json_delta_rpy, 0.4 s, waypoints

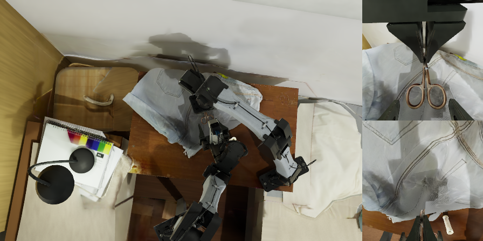R 377 -43 139, 1 1 -100, -13 -99 -1, 5. L 307 -32 116, 93 -12 -36, -14 -99 -3, 66. Camera 208 132 1248, 14 -7 -99, -43 -90 0

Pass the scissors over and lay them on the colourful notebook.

{"right": {"position": {"x": 0.0, "y": 0.1, "z": 0.1}, "grip": 0.01}, "left": {"position": {"x": 8.5, "y": -6.5, "z": 10.9}, "rotation": {"roll": -2.1, "pitch": -0.4, "yaw": -0.5}}}
